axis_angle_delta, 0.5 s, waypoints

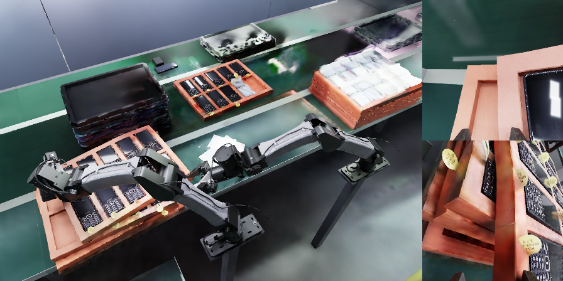R 204 376 112, 35 85 -40, 65 9 76, 47. L 395 790 145, 75 32 -58, 15 -94 -32, 31. Camera -359 584 1004, 59 -31 -75, -47 -88 0

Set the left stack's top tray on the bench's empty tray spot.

right position: 0.9 0.0 -0.3; rotation: -0.83 0.54 -0.13 1.0; gripper: 4.8
left position: 0.2 -0.9 -0.7; rotation: -0.89 0.40 0.23 2.2; gripper: 3.1
